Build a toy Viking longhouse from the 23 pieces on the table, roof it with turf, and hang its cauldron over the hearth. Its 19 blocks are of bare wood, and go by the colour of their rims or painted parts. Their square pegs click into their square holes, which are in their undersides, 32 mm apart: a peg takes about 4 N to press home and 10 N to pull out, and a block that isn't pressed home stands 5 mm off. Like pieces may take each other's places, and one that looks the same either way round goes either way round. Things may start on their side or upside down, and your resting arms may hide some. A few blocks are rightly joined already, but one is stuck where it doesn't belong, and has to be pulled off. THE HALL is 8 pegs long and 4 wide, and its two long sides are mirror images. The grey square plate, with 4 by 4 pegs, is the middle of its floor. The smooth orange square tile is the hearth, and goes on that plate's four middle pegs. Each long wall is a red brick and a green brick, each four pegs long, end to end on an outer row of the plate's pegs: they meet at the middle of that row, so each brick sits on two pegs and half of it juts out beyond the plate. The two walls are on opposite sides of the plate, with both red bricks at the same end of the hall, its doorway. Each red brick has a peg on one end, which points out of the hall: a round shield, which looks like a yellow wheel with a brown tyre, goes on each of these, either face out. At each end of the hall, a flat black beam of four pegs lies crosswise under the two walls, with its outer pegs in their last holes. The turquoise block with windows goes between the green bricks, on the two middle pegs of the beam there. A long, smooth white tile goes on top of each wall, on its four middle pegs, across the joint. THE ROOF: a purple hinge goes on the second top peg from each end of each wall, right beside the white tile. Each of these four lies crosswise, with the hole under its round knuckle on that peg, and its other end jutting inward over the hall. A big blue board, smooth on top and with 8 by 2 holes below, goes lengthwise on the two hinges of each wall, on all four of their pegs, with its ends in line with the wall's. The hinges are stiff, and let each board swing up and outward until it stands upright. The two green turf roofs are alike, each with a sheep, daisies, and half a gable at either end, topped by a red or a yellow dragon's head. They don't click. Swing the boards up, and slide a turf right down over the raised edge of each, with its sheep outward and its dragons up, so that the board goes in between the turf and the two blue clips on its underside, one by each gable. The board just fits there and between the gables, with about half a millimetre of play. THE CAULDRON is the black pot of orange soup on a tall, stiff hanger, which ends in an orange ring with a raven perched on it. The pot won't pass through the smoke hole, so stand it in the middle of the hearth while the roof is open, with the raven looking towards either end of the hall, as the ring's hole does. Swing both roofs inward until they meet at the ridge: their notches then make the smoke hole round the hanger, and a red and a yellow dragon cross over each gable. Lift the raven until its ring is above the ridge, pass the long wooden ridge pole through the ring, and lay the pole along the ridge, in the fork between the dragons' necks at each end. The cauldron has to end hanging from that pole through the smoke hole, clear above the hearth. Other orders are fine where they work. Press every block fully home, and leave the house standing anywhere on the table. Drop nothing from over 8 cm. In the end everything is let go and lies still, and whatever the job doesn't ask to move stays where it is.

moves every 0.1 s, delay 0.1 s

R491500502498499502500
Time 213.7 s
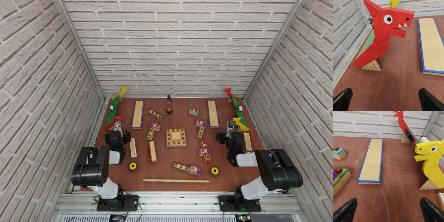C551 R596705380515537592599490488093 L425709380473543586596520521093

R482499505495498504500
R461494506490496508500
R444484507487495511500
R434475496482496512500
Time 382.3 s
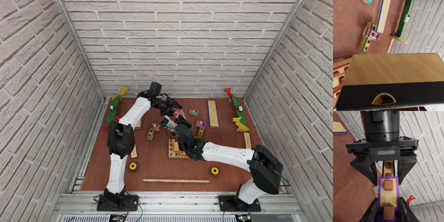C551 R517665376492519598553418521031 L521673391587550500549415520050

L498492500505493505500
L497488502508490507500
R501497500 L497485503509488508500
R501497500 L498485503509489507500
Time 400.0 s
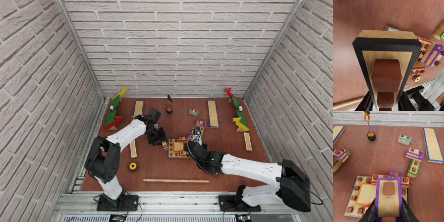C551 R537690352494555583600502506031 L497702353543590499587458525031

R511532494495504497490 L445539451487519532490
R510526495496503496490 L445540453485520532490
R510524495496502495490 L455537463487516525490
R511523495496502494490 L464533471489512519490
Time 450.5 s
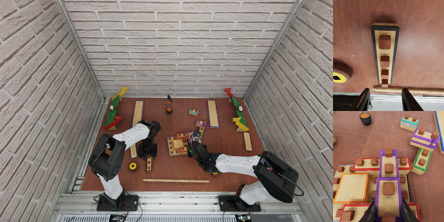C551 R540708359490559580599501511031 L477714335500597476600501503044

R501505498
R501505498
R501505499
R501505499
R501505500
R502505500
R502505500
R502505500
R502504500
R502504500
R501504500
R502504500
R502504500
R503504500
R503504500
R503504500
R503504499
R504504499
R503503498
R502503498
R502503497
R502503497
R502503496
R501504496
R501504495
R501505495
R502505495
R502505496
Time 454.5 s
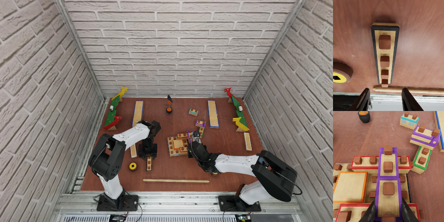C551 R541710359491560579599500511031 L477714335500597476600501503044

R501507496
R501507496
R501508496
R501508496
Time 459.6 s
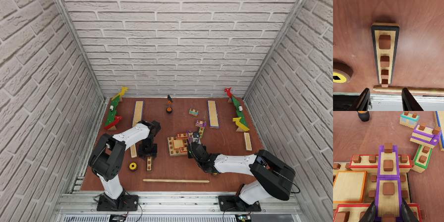C551 R541711358491560579599500511031 L477714335500597476600501503044

R502504497497500499490
R499499500499500500490
R499500500499500500514
R498501499498499500508
R499501499498499500507
R498499500
R498499500
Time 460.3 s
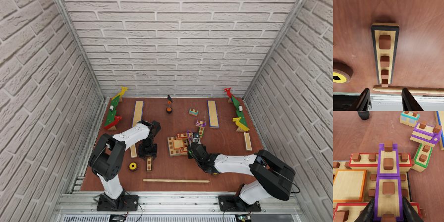C551 R541712358492561579599499511038 L477714335500597476600501503044

R498499500
R498499500
R498499500
R498499500
R498499500
R498499500
R498499500
R498499500
R498499500
R498499500
R498499500
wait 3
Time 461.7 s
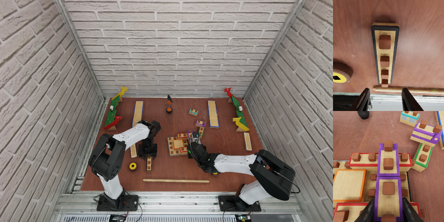C551 R541712358492562578599499511038 L477714335500597476600501503044

hold
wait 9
R499496499
R499492497
R500483493
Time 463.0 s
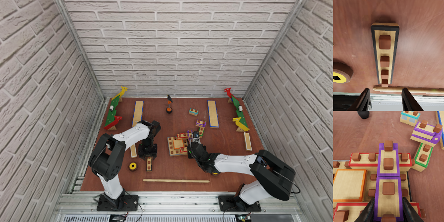C551 R541712358491562578599499512038 L477714335500597476600501503044

R501473491
R498464501498496496500
R494459513495491492500
R493462536488479487500
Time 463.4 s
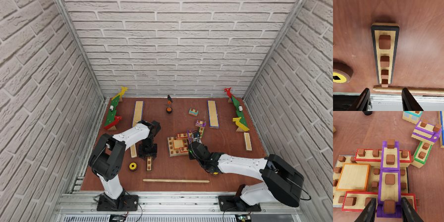C551 R540707355489567574599498516038 L477714335500597476600501503044

R495469552482467484500
R500478564482459485519
R500488564482453488519
R498496562487454494511
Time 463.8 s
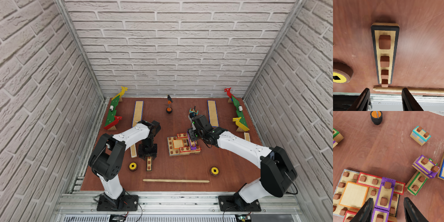C551 R540694375480578559592494538051 L477714335500597476600501503044

R496498565492457499500
R499505566497461503500
R504509568500465505500
R516515566504468508500
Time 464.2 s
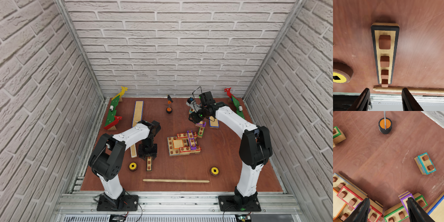C551 R543693400463583541573500568056 L477714335500597476600501503044

R525518564507470510500
R530524553509473511500
R530527545510476511500
R517528527508481508500
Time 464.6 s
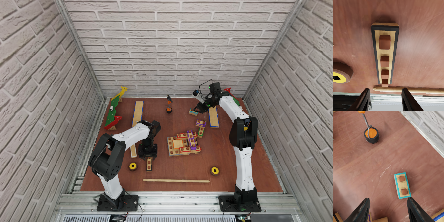C551 R553699423446577534555503583056 L477714335500597476600501503044

R506527517507485506500
R496521507505490504500
R489515505505492502500
R491510506505495501500
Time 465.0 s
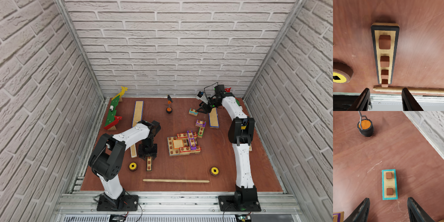C551 R559707427437572529546504589056 L477714335500597476600501503044

R492509508505497500500
R493510508505497500500
R493511507504498500500
R494511506503498500500
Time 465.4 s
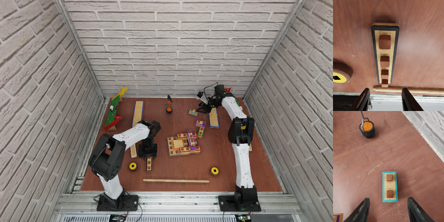C551 R558707428436571530544502590057 L477714335500597476600501503044

R495512505503498499500
R495512504
R495512504
R495513504
R495512504
R495512504
R495512504
R495513504
R495513504
R495512504
R495512504
R495512504
R495512504
R495512504
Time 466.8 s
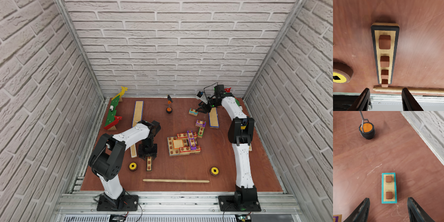C551 R557707428436570530544501590057 L477714335500597476600501503044

R496512503
R498510502
R501506501
R502502502
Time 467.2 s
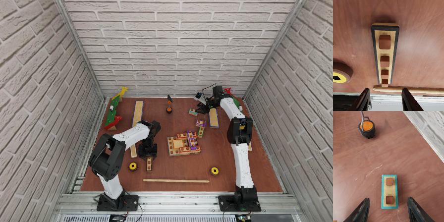C551 R556710429435570530542500591057 L477714335500597476600501503044

R502501502
R502501501
R502501501
R502501501
R500506502
R498511504
R495519505
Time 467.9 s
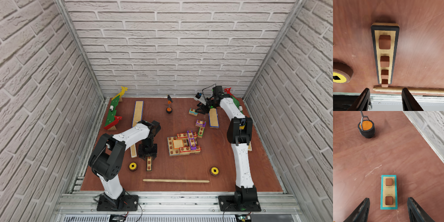C551 R556710429435570530542499591057 L477714335500597476600501503044

R493524505
R493524505
R495518505
R498513505
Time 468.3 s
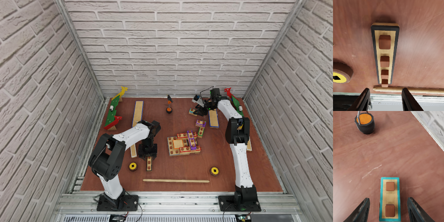C551 R553717430435570529541500591057 L477714335500597476600501503044

R499510505
R500510505
R499511504
R499512504
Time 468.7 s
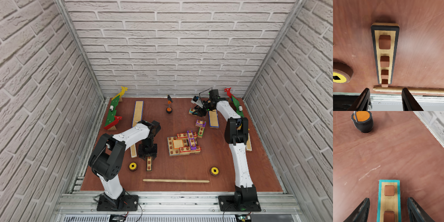C551 R552719431435570530541499591057 L477714335500597476600501503044

R499511503
R499510503
R500506503
R501504503
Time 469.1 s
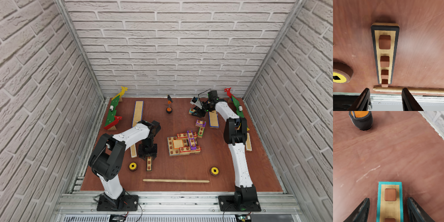C551 R551722431434569530540499591057 L477714335500597476600501503044

R502504502499502498500
R503505502499502498500
R503504502499502498500
R503502503499502498500
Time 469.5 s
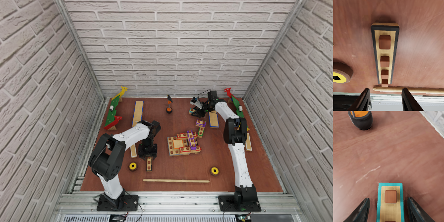C551 R551723431434569529540499591057 L477714335500597476600501503044

R503500503
R503499503
R503498503
R503497503
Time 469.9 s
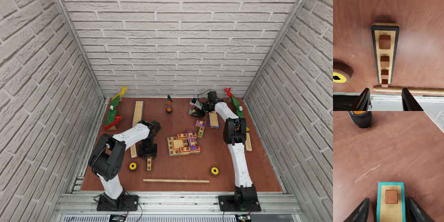C551 R551724431434570529540500591057 L477714335500597476600501503044

R503497503
R503497503
R503497503500502498460
R503497503500502498460
R503497503500502499460
R502497503500502499470
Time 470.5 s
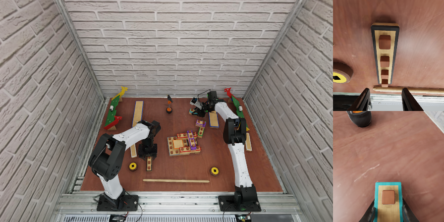C551 R551723431435571529541500591031 L477714335500597476600501503044

R501498502500501500470
R501498501500501500470
R500498501
hold
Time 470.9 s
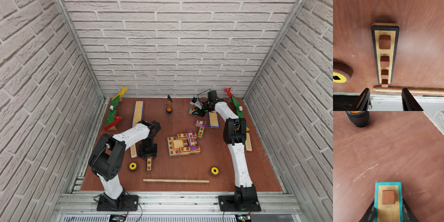C551 R552723431436571530542499591031 L477714335500597476600501504044

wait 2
R500495501 L498491504503499497500
R500491501 L495483508505499494500
R500481501 L486461515513499487500
R500471501 L479441519520499481500
R498461500 L472425516528500479500
R497456497499501500490 L468419510532502479500
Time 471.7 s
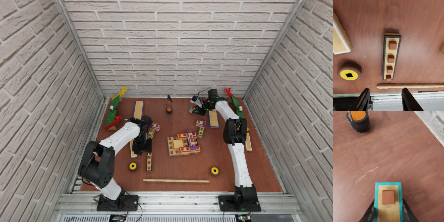C551 R552718432436571531542499591031 L471703341512599490599489508044

R485461483491503497490 L468421504535505483500
R474469470484505495490 L468423502537507487500
R459487449473509490490 L469424511541508493500
R451504432465513486490 L469423522544509498500
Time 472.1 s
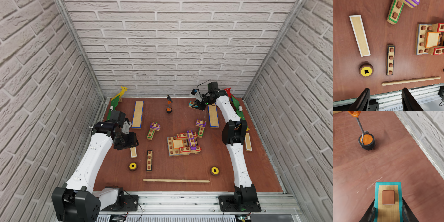C551 R546703430439573531545500589031 L457679342527593526596471504044

R450515423463518481490 L467421530546509505500
R454511422467522476490 L465418534547509510500
R457501428477527473490 L465415530547508516500
R457488437488529472490 L465413524546507520500
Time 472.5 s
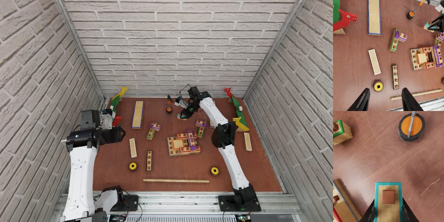C551 R525711407456590507556521580031 L444658348524577559597475493044

R458482441498532473490 L475425517539507519500
R459479444505534474490 L483437512531507517500
R463476444513536476490 L494457510522507512500
R465472446520536479490 L498469508516506508500
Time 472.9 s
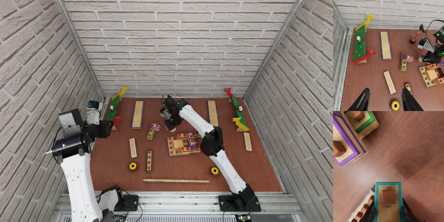C551 R505712385484599507576508564031 L434642351515559579599492487044

R468469446527536484490 L501476507512505506500
R470464447532535489490 L502479506511504505500
R468465451537534501490 L502479506510503504500
R465467455541532510490 L502479506510503504500
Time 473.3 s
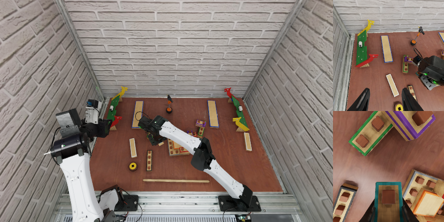C551 R488710361506596528589482542031 L434640352515557581599496484044

R470479461541530520490 L501480505510503504500
R466483468542527531490 L501479505510503504500
R477490482534522530490 L501480505510503504500
R481489496528517530490 L501480505510502503500
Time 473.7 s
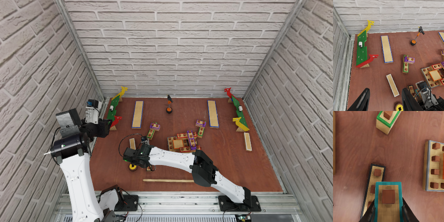C551 R479713340508584554596479518031 L434640352515557581599496484044

R486485510520513524490 L501480505510502503500
R493483517515510517490 L501480505510502503500
R494479518511507512490 L501480505510502503500
R499480515509505508490 L501480505509502503500
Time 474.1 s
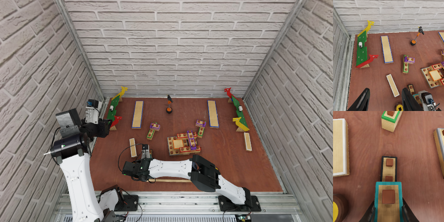C551 R475717337499576565600494507031 L434640352516557581599496484044

R503482513508504505490 L501480505509502503500
R506482512507503503490 L501482505509502503500
R506481512507503502490 L501483505508502503500
R506480511506503502490 L501484504508502502500
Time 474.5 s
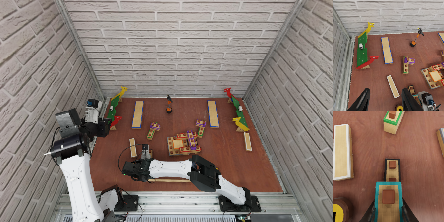C551 R473717337498575566600498506031 L434639352516556582599497483044

R506480511506503502490 L501485504507502502500
R506480511506503502490 L501485504507502502500
R506480511506502502490 L501485504507501503500
R506480511506502502490 L500485504507501503500
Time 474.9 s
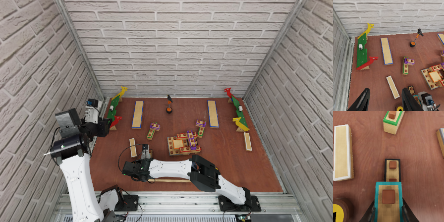C551 R473717337498575567600498505031 L434638352516555582598497483044

R506480511506502501490 L500485504507501503500
R506480511506502501490 L499486504507501503500
R506480511506502501490 L500486504507501503500
R506480511506502501490 L500486504507501503500
R506480511506502501490 L500486504507501503500
R506480511506502501490 L500486504506501502500
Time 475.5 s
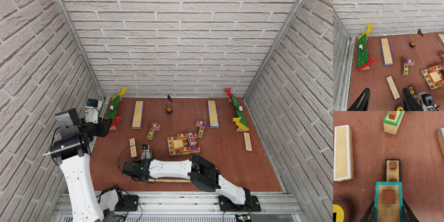C551 R473717337497574567600499505031 L434638352516555582598497483044

R506481510505502501490 L500487504506501502500
R504484508504502501490 L500487504506501502500
R502490505 L500487504506501502500
R502497501 L500487504506501502500
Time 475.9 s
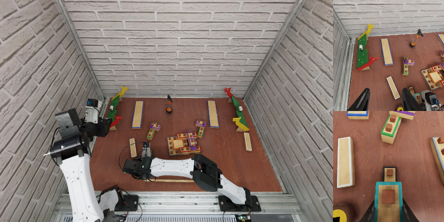C551 R474713340498571570600500503031 L434638352516555582598497483044

R501498500 L500487504506501502500
L501488503506501502500
L501490502505501502500
L501493501503501501500
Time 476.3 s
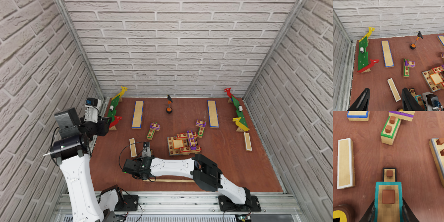C551 R475712340498571570600500503031 L434636353515552584598499482044

L501496501
L501497501
L501498501
L500498501
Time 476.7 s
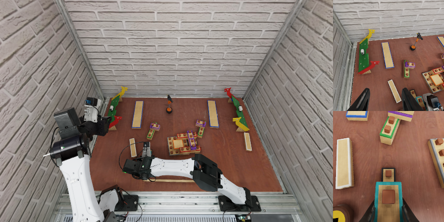C551 R475712340499571570600499503031 L434635353515551585598500482044

L500498501
R499499501
R499499501
R499500501
R498501501
R498505502
R499507503
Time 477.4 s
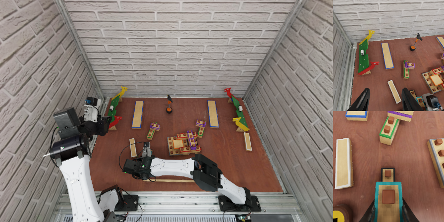C551 R475712340499571570600498503031 L434635353516550585598500482044

R499508503
R499511504
R501514504500500501490
R501514503
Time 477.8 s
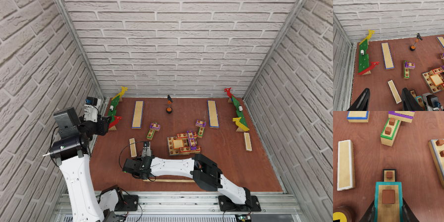C551 R474712341498571571600501503031 L434635353516550585598500481044

R502515502
R501513501
R501513500
R503513500
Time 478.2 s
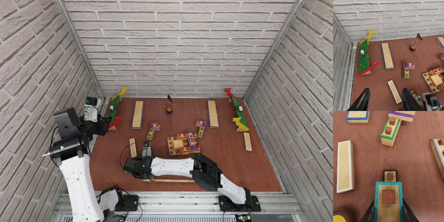C551 R474713341497570571600502502031 L434635353516550585598500481044

R503512500
R503512500
R503512500
R503512500
R503512500
R503512500
R503512500
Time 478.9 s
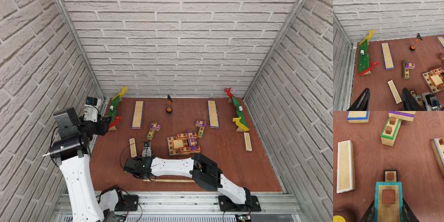C551 R474714341497570571600503502031 L434635353516550585598500481044

R503510500
R502509500
R503510500
R503510500
R503509500
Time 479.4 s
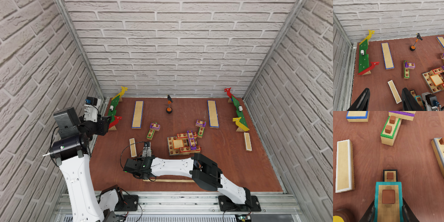C551 R474714341497570571600502503031 L434635353516550585598500481044

R502509500
R502508500
R502508500
R502508500
R502508500
R502508500
R502508500
R501507499
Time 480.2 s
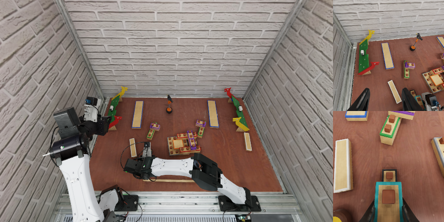C551 R475715342497570571600501503031 L434635353516550585598500481044

R500505499
R500505499
R500505499
R500505499
R500505499
R500505499
R500505499
R500506499
R501506499
R501507499
R501508498
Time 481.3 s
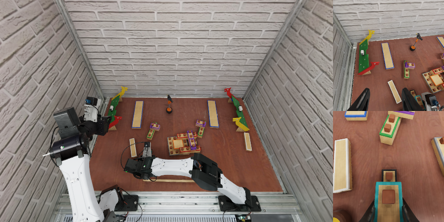C551 R475715342497570571600501503031 L434635353516550585598500481044

R500507499
R500507499
R500507499
R501507498
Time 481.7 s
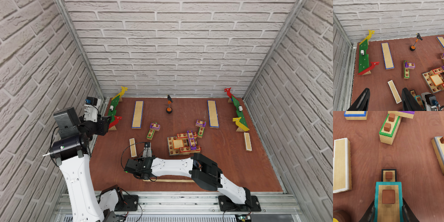C551 R475716342497570571600502503031 L434635353516550585598500481044

R501507498
R501507498
R501506499
R501506499
R500506499
R501506498
R501506499
R501506499
R500506499
R501506499
R500506499
R500506499
R501506499
R501506499
R501506499
R501506499
R501506499
R501506499
R500505499
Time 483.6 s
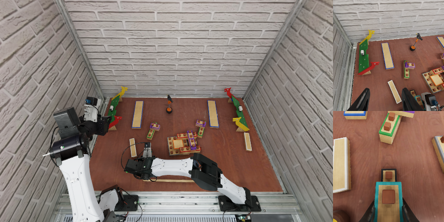C551 R475716342497570571600501503031 L434635353516550585598500481044

R500503499
hold
hold
hold
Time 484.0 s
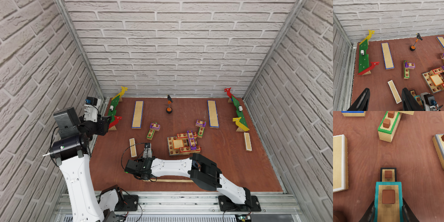C551 R475718342498570571600500503031 L434635353516550585598500481044

hold
R499501499
R501505498499500499490
R502510497498500498490
R507520493495499496490
R511529489492499493490
R516538484488499491490
R522549479484498488490
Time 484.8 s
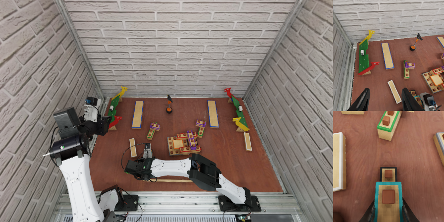C551 R475719342498571571600500503031 L434635353516550585598500481044

R527561475481498485490
R532571470478498482490
R537578466475497479490
R542587462472497477490
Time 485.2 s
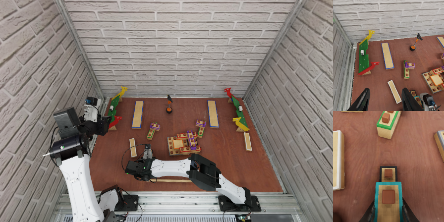C551 R476720341498571571600500503031 L434635353516550585598500481044

R544591460470497476490
R546594459469497475490
R546594459469497475490
R546594459469497475490
R545593459470497476490
R545593459470497476490
